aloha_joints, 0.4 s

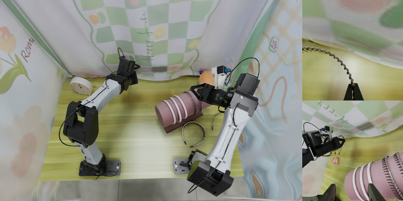R joints -30 66 75 -74 -57 -9, 257 -217 318, 62 61 -49, 16 -71 -68, 47. L joints -22 103 76 -25 -13 -28, 449 87 141, 64 -2 -77, 13 -98 13, 4. Camera -111 -38 954, 46 1 -89, -2 -100 -2
[-0.386, 1.794, 1.324, -0.442, -0.222, -0.486, 0.04, -0.525, 1.155, 1.315, -1.291, -0.993, -0.156, 0.51]

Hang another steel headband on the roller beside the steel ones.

[-0.594, 1.455, 1.229, -0.430, -0.110, -0.440, 0.00, -0.520, 1.154, 1.344, -1.302, -1.013, -0.143, 0.52]
